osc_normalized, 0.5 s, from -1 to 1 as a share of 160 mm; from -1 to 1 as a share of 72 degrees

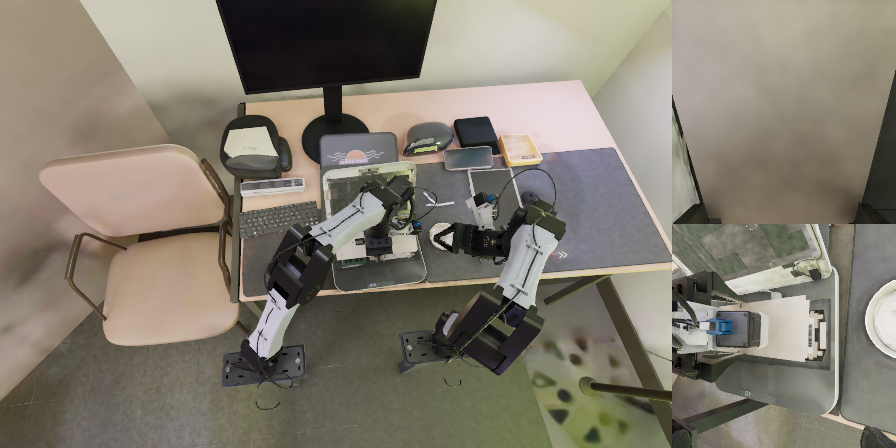R 212 -260 178, 43 56 -70, 3 -79 -61, 92. L 281 -96 68, 4 -4 -100, -100 2 -4, 76. Camera -113 38 968, 46 -3 -89, -11 -99 -2

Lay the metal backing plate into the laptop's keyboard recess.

[0.000, 0.000, 0.000, 0.000, 0.000, 0.000, -1.00, -0.001, 0.006, -0.008, 0.002, 0.002, -0.003, -0.51]
